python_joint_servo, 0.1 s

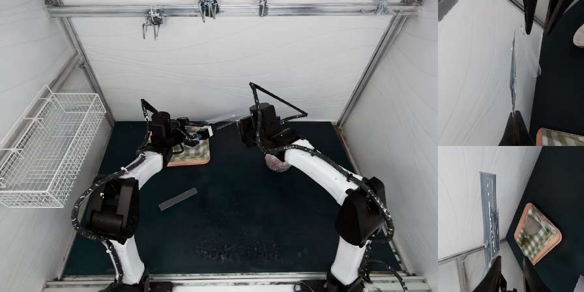R joints 32 107 98 -22 6 93, 477 -25 268, 78 36 -52, -46 -23 -86, 25. L joints -11 105 74 22 41 66, 499 104 260, 61 -78 -14, -48 -23 -85, 1. Camera -129 61 886, 64 -1 -77, -1 -100 0
right.servo_j([0.556, 1.862, 1.707, -0.390, 0.113, 1.625])
right.gripper.move(0.025)
left.servo_j([-0.187, 1.838, 1.286, 0.376, 0.717, 1.154])
left.gripper.move(0.001)

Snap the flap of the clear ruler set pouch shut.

right.servo_j([0.561, 1.875, 1.768, -0.435, 0.112, 1.624])
right.gripper.move(0.026)
left.servo_j([-0.187, 1.838, 1.286, 0.376, 0.716, 1.153])
left.gripper.move(0.000)
